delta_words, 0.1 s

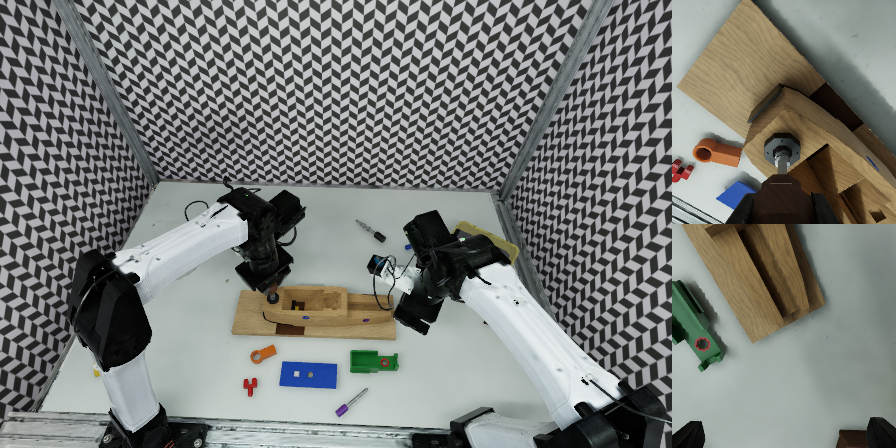R 163 641 342, -9 97 24, 47 -17 86, 91. L -137 678 397, 0 100 0, 72 0 69, 30. Camera 817, 1 76 65, 100 -1 0

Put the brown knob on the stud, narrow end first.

R right 0 open 1 L down 5 tipaway 0 close 30
